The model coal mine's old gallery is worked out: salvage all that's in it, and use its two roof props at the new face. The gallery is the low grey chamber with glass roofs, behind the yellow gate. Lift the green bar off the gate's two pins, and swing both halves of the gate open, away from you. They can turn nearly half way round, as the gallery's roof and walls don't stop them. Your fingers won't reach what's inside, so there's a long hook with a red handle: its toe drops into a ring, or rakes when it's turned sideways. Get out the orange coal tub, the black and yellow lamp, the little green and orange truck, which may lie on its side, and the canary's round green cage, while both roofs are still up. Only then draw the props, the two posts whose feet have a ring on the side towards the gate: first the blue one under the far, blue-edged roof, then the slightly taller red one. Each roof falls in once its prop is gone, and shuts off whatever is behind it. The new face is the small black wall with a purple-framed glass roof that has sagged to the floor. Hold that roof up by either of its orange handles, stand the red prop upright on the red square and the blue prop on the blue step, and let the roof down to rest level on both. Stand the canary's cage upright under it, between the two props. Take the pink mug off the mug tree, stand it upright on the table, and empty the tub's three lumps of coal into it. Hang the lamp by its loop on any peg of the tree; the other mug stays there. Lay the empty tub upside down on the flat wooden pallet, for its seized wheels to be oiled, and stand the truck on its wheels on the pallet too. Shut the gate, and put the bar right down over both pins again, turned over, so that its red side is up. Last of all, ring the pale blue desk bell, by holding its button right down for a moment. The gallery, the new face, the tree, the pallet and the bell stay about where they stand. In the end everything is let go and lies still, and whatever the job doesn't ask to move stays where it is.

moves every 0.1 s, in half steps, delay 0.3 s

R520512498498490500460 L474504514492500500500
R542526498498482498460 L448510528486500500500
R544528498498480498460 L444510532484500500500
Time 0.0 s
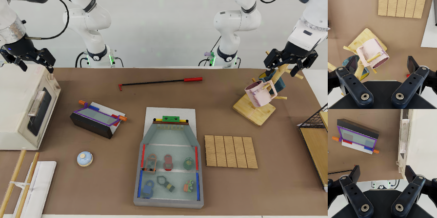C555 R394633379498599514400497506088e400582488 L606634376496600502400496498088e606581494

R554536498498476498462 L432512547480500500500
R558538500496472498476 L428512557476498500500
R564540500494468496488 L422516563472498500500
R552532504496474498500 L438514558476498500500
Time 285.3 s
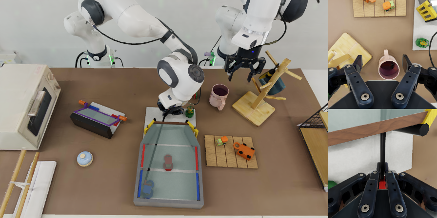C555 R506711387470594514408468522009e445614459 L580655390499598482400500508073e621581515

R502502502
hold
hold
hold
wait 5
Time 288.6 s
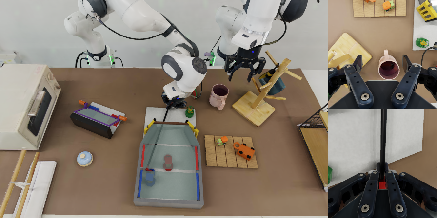C555 R510715402469594513410467526009e445609466 L580655390499598482400500508073e621581515

R514492566504504496492
R514492566506504496492
R514492566506504496492
R510492550504504496492
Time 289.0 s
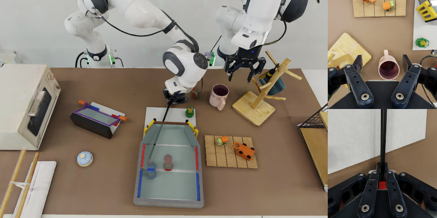C555 R513716409469594513410467528009e445606469 L580655390499598482400500508073e621581515

R510492548504504496492
R510492544504502496492
R510490544504502496492
R508490538504502496492
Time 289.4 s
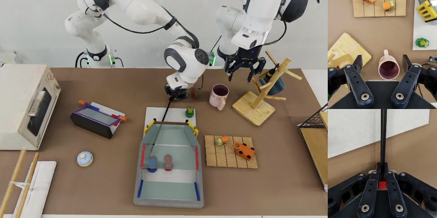C555 R514716415470594514410467529009e445605471 L580655390499598482400500508073e621581515

R506490536504502496492
R506490534504500496492
R506490534504500496492
R508490536504500496492
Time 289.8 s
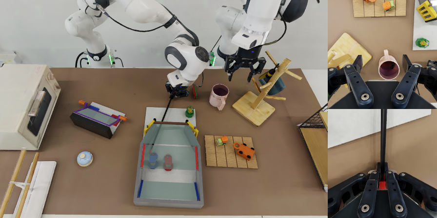C555 R515716419470594514410467529009e445604472 L580655390499598482400500508073e621581515

R508490536504500496492
R506490532504500496492
R504490526506500496492
R504490520506502496492
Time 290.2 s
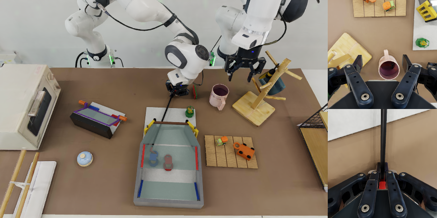C555 R515717421470594514410467528009e445603473 L580655390499598482400500508073e621581515

R504490518504502496492
R504490518504502496492
R504490518504502496492
R504490518504502496492
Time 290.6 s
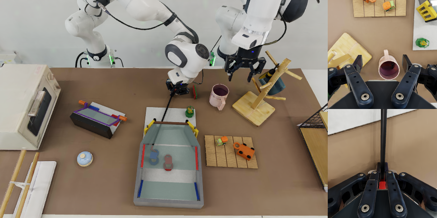C555 R516717423470594514410467528009e445602474 L580655390499598482400500508073e621581515

R504490518506502496492
R502490516
R502492512
R500494510
R500494510
R500494510
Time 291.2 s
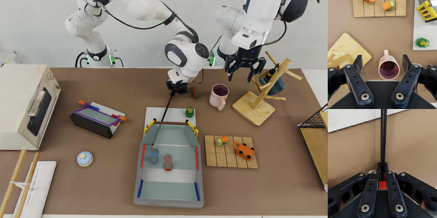C555 R516716423471595514410468529009e444602474 L580655390499598482400500508073e621581515

R500494510
R500494510
R500494510
R498496508
R498498504
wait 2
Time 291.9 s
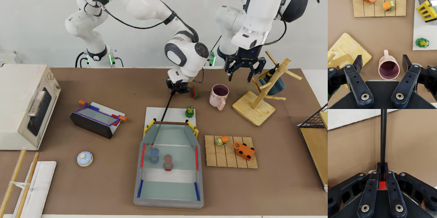C555 R516715424472595515410468529009e444602474 L580655390499598482400500508073e621581515

hold
R500500510500496502492
R500500520
R502500532500492502492
R504500540500492500492
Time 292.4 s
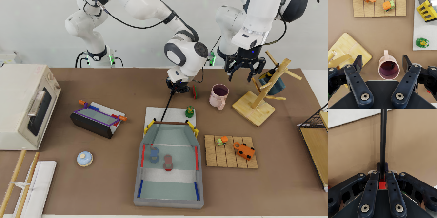C555 R516715425472595516410468529009e444601474 L580655390499598482400500508073e621581515

R504500544498490500492
R506502544498490500492
R506502544496490500492
R506502542496490500492
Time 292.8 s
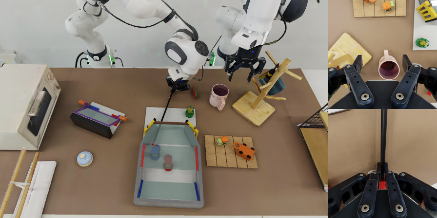C555 R516715430471594516409467526009e443600476 L580655390499598482400500508073e621581515

R508502542496492500492
R508502540496492500492
R508502538496492498492
R508502538494492498492
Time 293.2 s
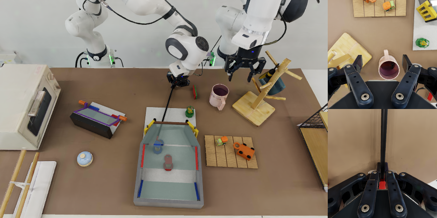C555 R517716437470594516408467521009e443598478 L580655390499598482400500508073e621581515

R508502540494492498492
R506500540494492500492
R506500540494492500492
R506500540494492500492
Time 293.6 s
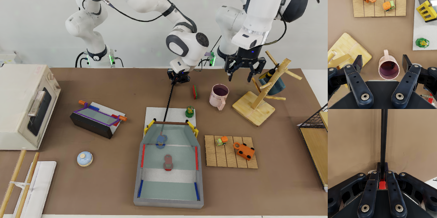C555 R518716444470594515407467517009e442597481 L580655390499598482400500508073e621581515

R504502538494492498492
R504502538494494498492
R502502538494494498492
R502500540494494500492
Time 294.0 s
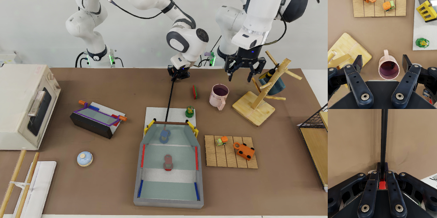C555 R518717451469594514406467513009e442596483 L580655390499598482400500508073e621581515

R502500540494492500492
R502498540496492498492
R504498538496494498492
R504498536496494498492
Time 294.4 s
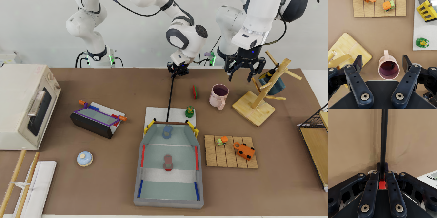C555 R517717458468594513406467510009e441594486 L580655390499598482400500508073e621581515

R506498536496496498492
R506498536496496498492
R508496536
R508496536498498498492
